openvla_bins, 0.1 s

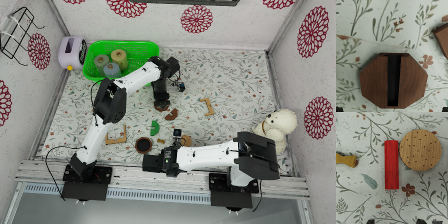R 28 174 864, 7 -4 100, 99 12 -6, 38. L -36 -61 1012, -2 48 88, 20 86 -46, 93. Camera 912, 0 -48 -88

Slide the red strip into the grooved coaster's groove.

126 124 135 128 126 129 104 128 128 128 128 128 128 254
